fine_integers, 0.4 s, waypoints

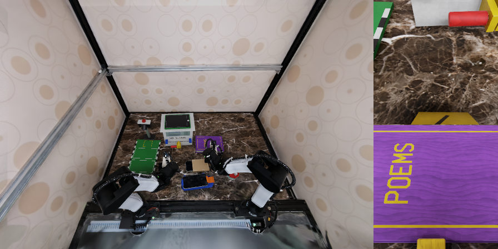R 331 -111 38, 79 -2 -61, -3 -100 0, 25. L 263 175 33, 82 2 -57, 1 -100 -1, 63. Camera -130 60 887, 64 -1 -76, -1 -100 0
33077,-11100,3771,28119,-490,13758,2458,26250,17530,3303,-27735,-119,-14468,6320

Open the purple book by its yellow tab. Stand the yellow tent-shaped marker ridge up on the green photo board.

33136,-11042,3759,28147,-476,13761,1613,26382,17271,3250,-27885,-128,-14424,5335
